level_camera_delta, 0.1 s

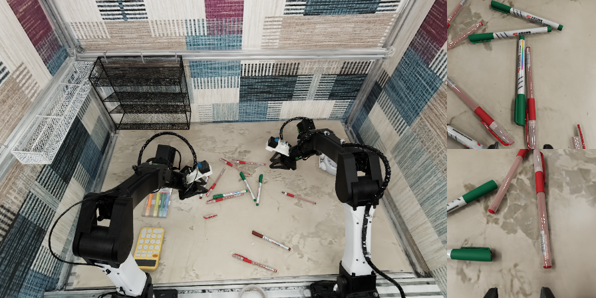R 192 822 589, -70 71 9, 17 4 98, 31. L -84 774 452, 72 67 18, 22 2 -97, 31. Camera 880, -1 78 63, 100 1 0

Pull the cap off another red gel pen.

R484487519505497505499 L501501506497502500501
